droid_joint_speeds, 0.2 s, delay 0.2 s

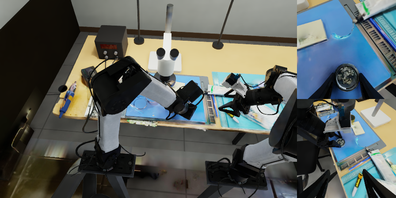R joints -20 76 48 -57 -45 -83, 245 -200 118, 29 64 -71, 91 -42 0, 76. L joints -53 102 49 -5 -14 -20, 269 -57 14, 50 -28 -82, -49 -87 -1, 57. Camera -236 63 722, 61 5 -79, 9 -100 0

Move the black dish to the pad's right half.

[0.00, 0.00, 0.00, 0.00, 0.00, 0.00, 0.20, 0.01, 0.01, -0.01, 0.01, -0.01, 0.00, 0.44]
